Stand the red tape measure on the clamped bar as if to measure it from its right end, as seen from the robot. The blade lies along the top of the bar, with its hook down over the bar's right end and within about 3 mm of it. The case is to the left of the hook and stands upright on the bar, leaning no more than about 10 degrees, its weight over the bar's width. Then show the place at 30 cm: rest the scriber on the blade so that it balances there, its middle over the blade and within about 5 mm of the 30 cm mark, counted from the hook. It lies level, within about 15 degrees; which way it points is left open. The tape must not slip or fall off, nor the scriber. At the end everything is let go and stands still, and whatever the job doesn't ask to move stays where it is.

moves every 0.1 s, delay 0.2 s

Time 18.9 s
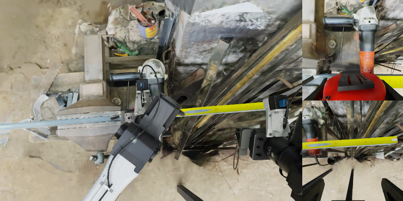C577 R571651267494589546600505504092 L499673284498588547600498508076

L497513495495501505500
L499512496495501504514
L500511497496500504510
L502509499497500502511
L504506500498501501505
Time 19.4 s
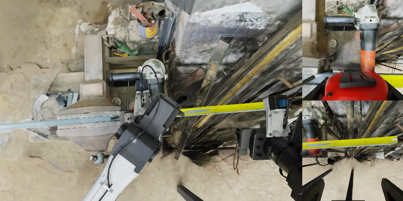C577 R571651267494589546600505504092 L498673283496589546600500508088

L505506501498501500500
L506505502498501499500
L506506502
L505508501497501500500
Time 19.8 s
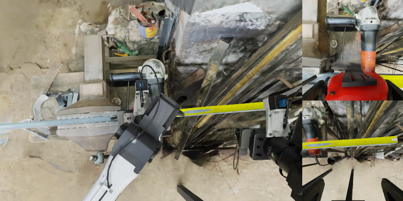C577 R571651267494589546600505504092 L498672283497588547600499508092

L505510500497501500500
L504511500496501500500
L504512500496501501500
L504512499496501501500
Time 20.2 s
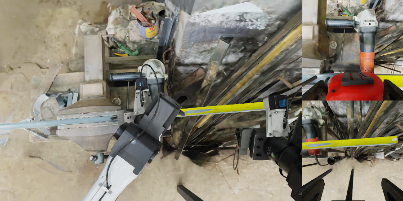C577 R571651267494589546600505504092 L498671284497588548600498508092

L504512499496501501500
L504512499496501501500
L504512499496501501500
L504512499496501501500
L504511499496501501500
L503509499496501500500
L503505498
L502502498
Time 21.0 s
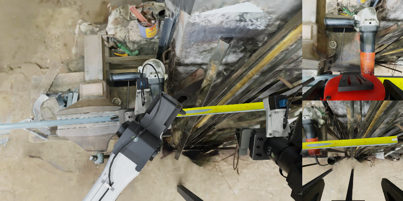C577 R571651267494589546600505504092 L499673284496589546600500508092

L501502498
L501502498
L501502498
L501502498
L501502498
L501502498
L501502499
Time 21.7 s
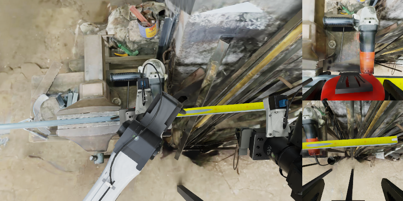C577 R571651267494589546600505504092 L499673284497589546600499508092

L501502499
L500502499
hold
hold
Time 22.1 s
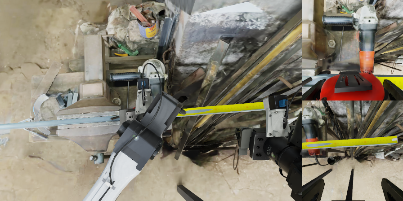C577 R571651267494589546600505504092 L499673284498589545600499508092

L500502500
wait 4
L500491501
L501480501
L502468503
L502462503
L502461503504500498500
L502461504506500497500
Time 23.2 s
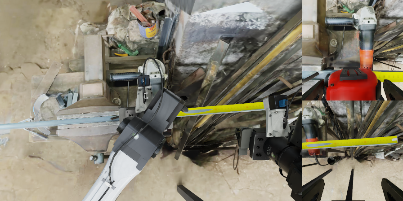C577 R571651267494589546600505504092 L499665283497590543600500508092

L500472492510501500500
L498482481514501502500
L493495466516501505486
L485496457519500506486
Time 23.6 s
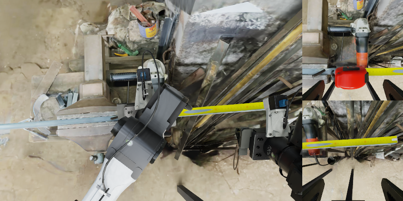C577 R571651267494589546600505504092 L502657283500586550600497506092

L481496464517498506493
L480507470516497507477
L482519475516496507477
L482528473515497508489
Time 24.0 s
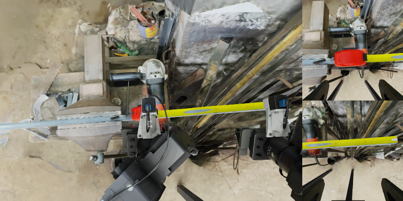C577 R571651267494589546600505504092 L501657271500576565600499502066

L481530477513497507489
L479531483511496506490
L480533486509496505495
L482537490508497505493
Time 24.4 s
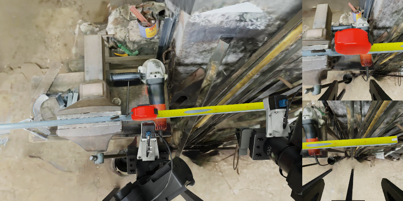C577 R571651267494589546600505504092 L499668263496568573600504501046

L483538492507498504493
L482539494506498505500
L482539494505498505493
L483540494505499505494
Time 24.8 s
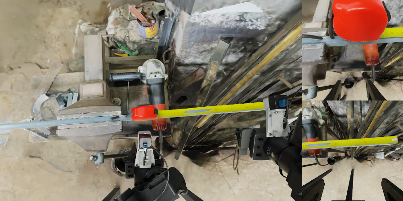C577 R571651267494589546600505504092 L496682261494564577600506503040

L483540493505499505500
L483541493504500506493
L483542494504500507493
L483544494503500509500
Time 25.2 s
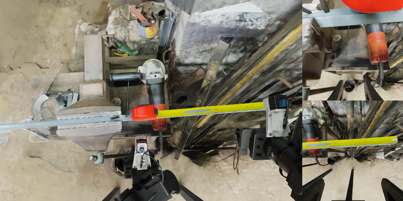C577 R571651267494589546600505504092 L494695260494560580600505504030

L481546500502500510500
L480545506502500509500
L478542509501500509500
L473538514499499510500
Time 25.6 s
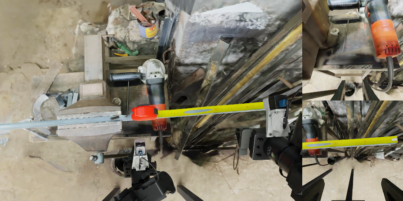C577 R571651267494589546600505504092 L494708261495556583600505503027

L474531516498500509500
L477524515497501508500
L481520509496502507500
L484516507496502506500
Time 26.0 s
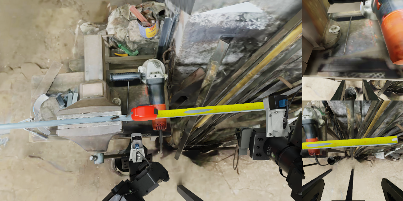C577 R571651267494589546600505504092 L489717268491554583600508506027

L486513506497502505500
L487511506497501505500
L488509503498501504500
L490507504499501503500
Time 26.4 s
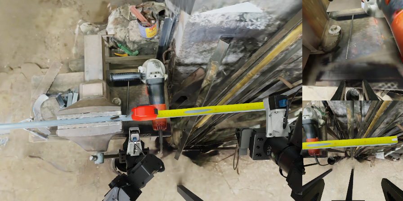C577 R571651267494589546600505504092 L487720272490556582599511504027

L491505505
L489507505498500503500
L490506506499500503500
L492503506
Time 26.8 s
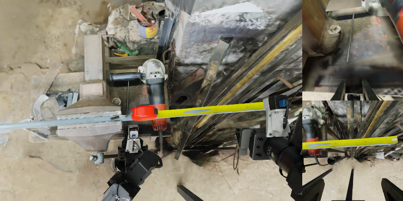C577 R571651267494589546600505504092 L485721274490556582599512504027

L494501504
L495499502
L496498502
L496498502
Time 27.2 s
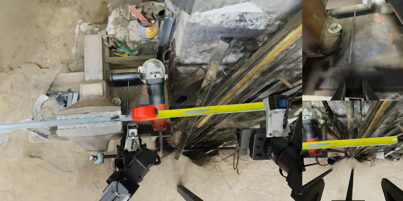C577 R571651267494589546600505504092 L484723275490557582599513503027

L496498502
L496498502
L496498502
L496499502
L497499501
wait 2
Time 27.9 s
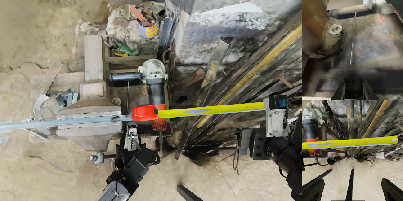C577 R571651267494589546600505504092 L484722275489556582599513504027

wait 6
L499500498
L499500498
L500499510500500499500
L501498521501500498500
L500499527501501499495
L502501527500502500495
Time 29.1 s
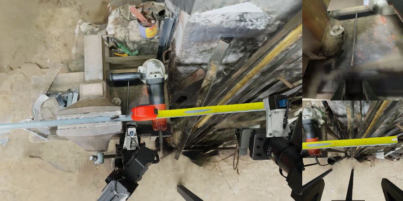C577 R571651267494589546600505504092 L482722278489556582599513505027

L503503523500502500494
L505504521
L505504519
L505503517
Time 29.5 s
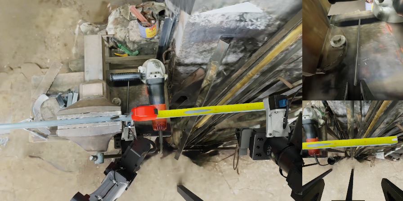C577 R571651267494589546600505504092 L482723285489555583599512505020

L504505511499502500494
L504506507499502501494
L504507504498502501495
L503507502
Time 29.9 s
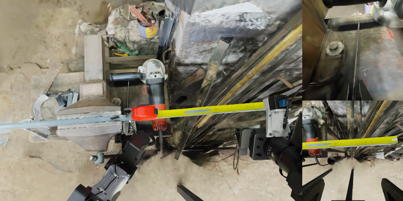C577 R571651267494589546600505504092 L482723289490554583599512505014

L503507502498501500488
L503507502498501500489
L502507502
L502507501
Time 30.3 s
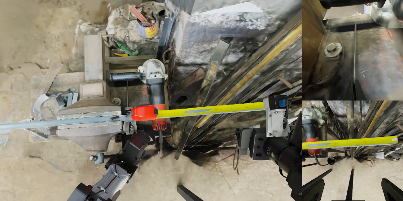C577 R571651267494589546600505504092 L482723289490554583599512504004

L500506492498500501500
L498505482497499502498
L499503473497499502498
L500501465498499502498
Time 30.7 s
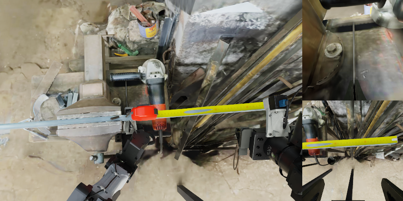C577 R571651267494589546600505504092 L482723289490554583599512505004

L505498462
L508496461
L509492462501500498498
L510489465503500496498
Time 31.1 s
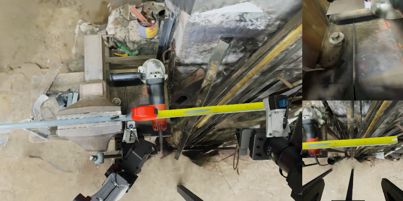C577 R571651267494589546600505504092 L483723279488556582599515503004

L506490477503499496498
L506484481503499495498
L507481480502501494498
L510474477503502493498
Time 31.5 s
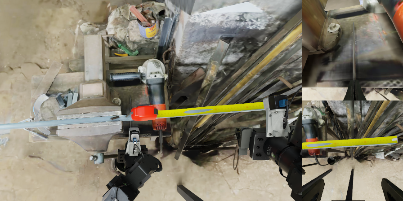C577 R571651267494589546600505504092 L486720270492556582599513501004

L511471476504502493498
L507480483503500495498
L502489491503498496498
L499497495502497498498
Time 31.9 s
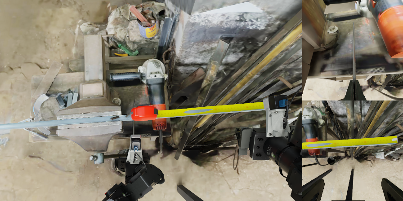C577 R571651267494589546600505504092 L490712264499555583600508496004

L499499496
L499499496
L499499496
L499499496
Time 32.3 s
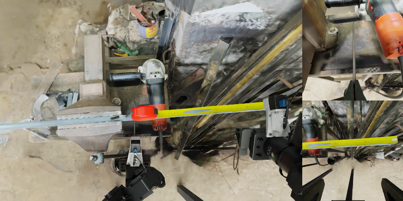C577 R571651267494589546600505504092 L490712263498555584600506498004

L499499496
L499499496
L499499496
L498500496
L498499498
hold
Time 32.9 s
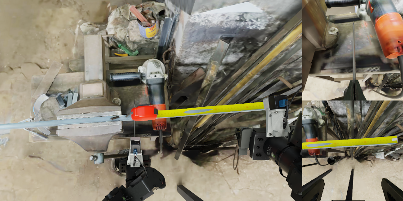C577 R571651267494589546600505504092 L490712263498554584600506499004

hold
hold
hold
L502489488500502499498
L504479478499504498498
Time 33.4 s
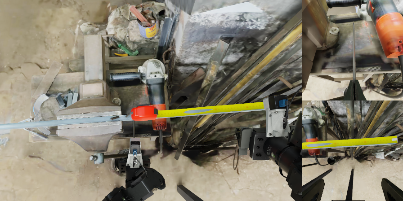C577 R571651267494589546600505504092 L489712263497554584600506499004

L510464468500506494498
L514456464501506492498
L520456470502510491498
L524456479503513489498
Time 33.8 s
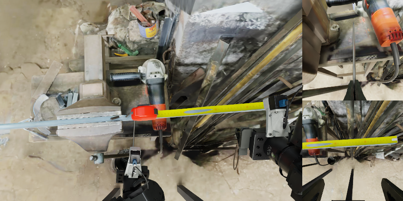C577 R571651267494589546600505504092 L489706250502559581599510490004

L524463484502517492498
L525469483500521495498
L527472483499525498498
L528473482498527500498
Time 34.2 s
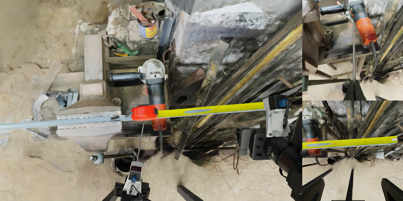C577 R571651267494589546600505504092 L494695243519555581597501477004

L532467484498526501498
L535460485499525500498
L538447492500520499498
L539439498500515499498
